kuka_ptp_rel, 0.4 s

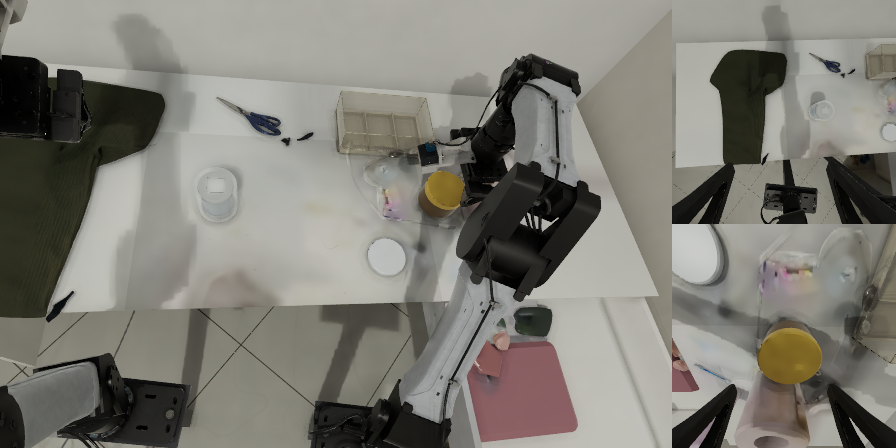R joints -14 136 129 -84 0 -115, 443 -310 103, -1 1 -100, 98 18 -1, 93. L joints 19 75 97 -85 7 10, 260 272 319, 47 4 -88, 13 -99 2, 93. Camera -5 -5 699, 46 -12 -88, 10 -98 18

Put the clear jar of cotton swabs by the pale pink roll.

R: PTP_REL {A1 3.87, A2 -5.29, A3 -8.39, A4 3.27, A5 -1.61, A6 8.51}
R: GRIP(94.6)
L: GRIP(94.6)
